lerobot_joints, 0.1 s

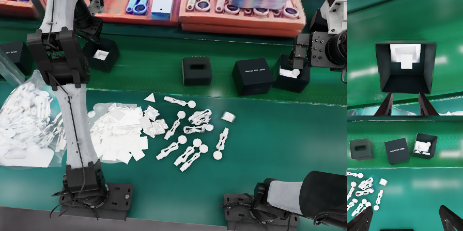R joints -14 77 98 -84 -6 -12, 275 -276 317, 47 0 -88, 0 -100 0, 95. L joints 12 145 148 -83 0 26, 505 342 116, 16 4 -99, -23 -97 -7, 38. Camera -104 2 717, 48 4 -88, 9 -100 0
{"right_j1.pos": -13.8, "right_j2.pos": 76.8, "right_j3.pos": 97.7, "right_j4.pos": -83.6, "right_j5.pos": -6.4, "right_j6.pos": -12.0, "right_grip.pos": 100, "left_j1.pos": 12.4, "left_j2.pos": 144.5, "left_j3.pos": 147.6, "left_j4.pos": -83.3, "left_j5.pos": 0.2, "left_j6.pos": 26.1, "left_grip.pos": 40}

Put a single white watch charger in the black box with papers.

{"right_j1.pos": -13.8, "right_j2.pos": 76.8, "right_j3.pos": 97.7, "right_j4.pos": -83.6, "right_j5.pos": -6.4, "right_j6.pos": -12.0, "right_grip.pos": 100, "left_j1.pos": 9.9, "left_j2.pos": 141.7, "left_j3.pos": 141.8, "left_j4.pos": -80.4, "left_j5.pos": 0.2, "left_j6.pos": 24.0, "left_grip.pos": 40}
